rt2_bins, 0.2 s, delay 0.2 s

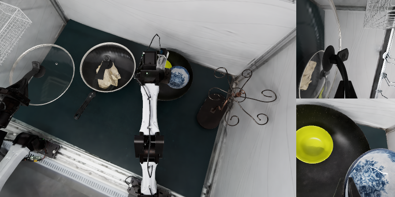R 551 -188 182, 59 -33 -74, -4 -92 38, 8. L 247 345 294, 97 18 -16, 15 7 99, 5. Camera 174 -233 939, 28 11 -95, 36 -93 0

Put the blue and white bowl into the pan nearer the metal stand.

0 129 128 111 127 134 125 255 128 128 128 128 128 128 255
